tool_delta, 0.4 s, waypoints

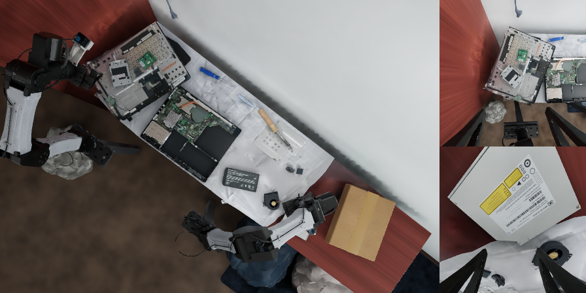R 319 1223 -189, 4 100 -5, -93 2 -37, 80. L -431 962 300, 26 90 35, 81 0 -59, 95. Camera 1265, 0 100 4, 100 0 0

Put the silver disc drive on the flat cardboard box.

R498502527497500499499 L500500500
